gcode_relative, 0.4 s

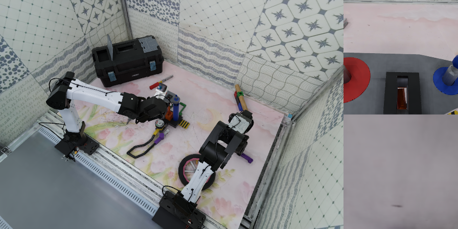R 380 -410 16, -3 -38 -93, 100 -8 0, 12. L 328 -4 195, 86 -1 -51, 0 -100 1, 30. Camera -131 -339 964, 46 30 -84, 54 -84 0

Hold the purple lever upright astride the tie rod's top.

T1 G91 G1 X0.0 Y0.0 Z0.0 A0.0 B0.0 C0.0 S0.0
T2 G91 G1 X-0.8 Y0.0 Z-1.1 A0.2 B-0.2 C0.1 S0.0
